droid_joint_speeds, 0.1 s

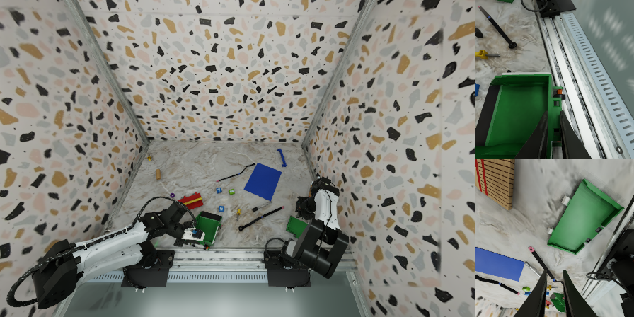R joints -30 74 52 -69 -10 60, 180 -373 95, 7 16 -98, -100 1 -7, 23. L joints -45 54 19 -29 38 51, 64 95 57, -18 -69 -70, -97 25 0, 18. Camera -133 -52 872, 64 -3 -76, 0 -100 4

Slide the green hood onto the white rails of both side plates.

[-0.44, -0.21, -0.19, 0.04, 0.10, -0.06, 0.76, 0.00, 0.00, 0.00, 0.00, 0.00, 0.00, 1.00]
